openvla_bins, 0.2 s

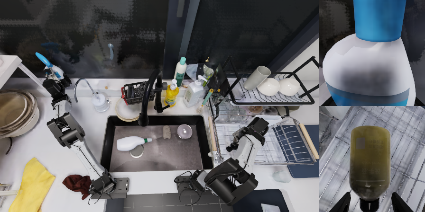R 472 196 775, 43 32 84, 44 74 -51, 62. L -648 -193 879, -43 -75 50, 90 -35 25, 82. Camera 1079, 4 -50 -87

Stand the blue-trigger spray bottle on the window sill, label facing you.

128 128 128 128 128 128 168 128 128 128 128 128 128 113
